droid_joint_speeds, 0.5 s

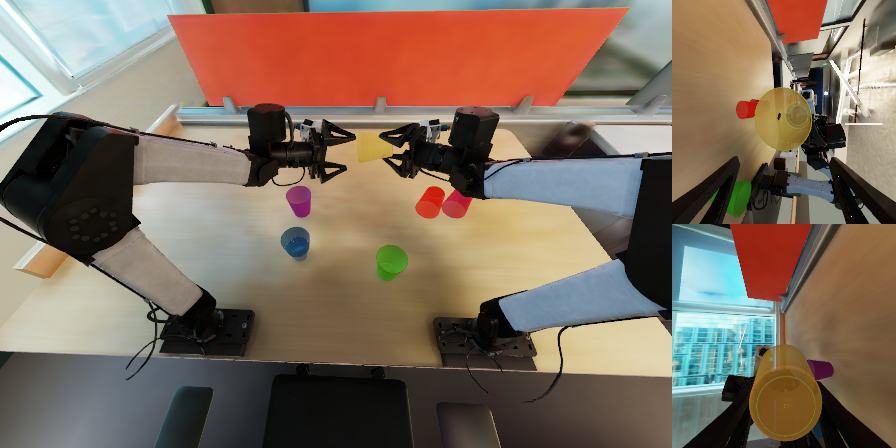R joints 15 86 46 25 -38 73, 385 -97 234, 57 80 -20, -1 -23 -97, 61. L joints -25 97 55 26 47 -73, 360 1 232, 28 -94 -18, -6 -20 98, 94. Camera -86 -1 567, 58 4 -82, 4 -100 -2

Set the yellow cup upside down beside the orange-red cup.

[-0.03, 0.06, 0.35, -0.96, 0.28, -0.75, 0.42, -0.42, -0.19, 0.08, -0.79, -0.52, 0.66, 0.00]
